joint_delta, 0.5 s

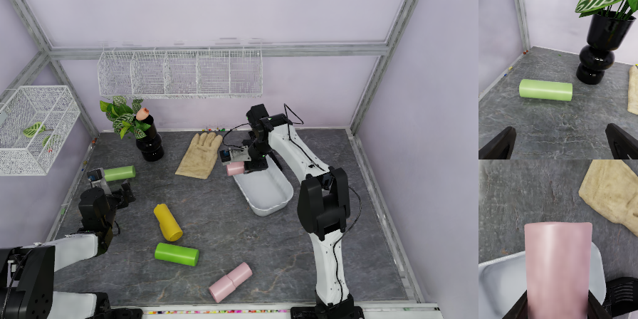R joints 21 124 117 -66 -17 -81, 434 -86 149, 15 37 -91, 95 20 24, 38. L joints 1 79 21 38 -10 -9, 375 349 125, 92 22 -33, 26 -96 8, 92. Camera -126 -67 871, 63 0 -77, -1 -100 -1

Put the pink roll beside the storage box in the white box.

R442548470537467296462 L441424574243440427500
